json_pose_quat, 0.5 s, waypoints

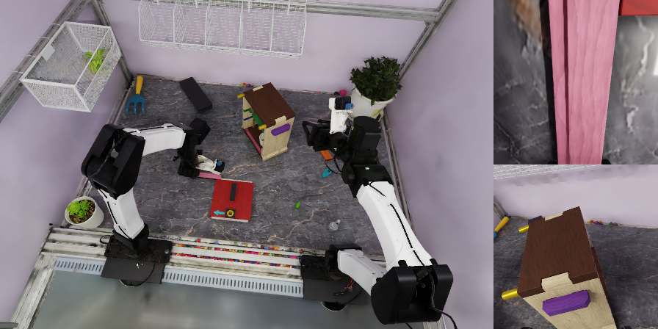R 349 -191 278, 80 51 -31, 43 -85 -29, 50. L 285 186 14, 0 0 -100, -100 2 0, 21. Camera -160 -30 888, 50 3 -87, 10 -100 2
{"right": {"position": [0.349, -0.191, 0.278], "rotation": [0.249, -0.804, -0.102, -0.530], "gripper": 0.050}, "left": {"position": [0.285, 0.186, 0.014], "rotation": [0.000, 0.700, -0.714, 0.001], "gripper": 0.021}}

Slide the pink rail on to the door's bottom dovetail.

{"right": {"position": [0.348, -0.191, 0.278]}, "left": {"position": [0.285, 0.177, 0.013], "rotation": [0.003, 0.702, -0.712, 0.000], "gripper": 0.018}}
